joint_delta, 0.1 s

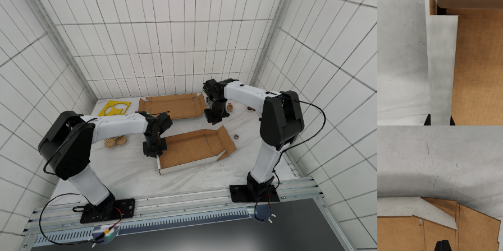R joints 27 100 82 -63 3 13, 334 -186 111, 16 1 -99, 13 -99 1, 0. L joints -43 97 62 -56 0 -52, 211 110 43, 0 1 -100, 15 -99 -1, 8. Camera -164 -1 675, 66 -7 -75, -11 -99 0

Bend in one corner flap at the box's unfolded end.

R485600599436476478500 L497509488519495497492
